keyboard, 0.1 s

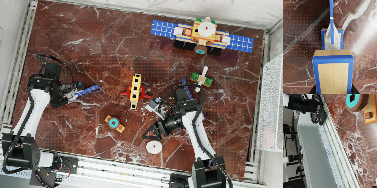R 29 1199 58, -82 49 -32, 37 85 37, 82. L -344 1278 208, 0 100 -1, 38 -1 -93, 31. Camera 1361, 0 98 17, 100 0 0

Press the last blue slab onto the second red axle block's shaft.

R> x1 L> x31
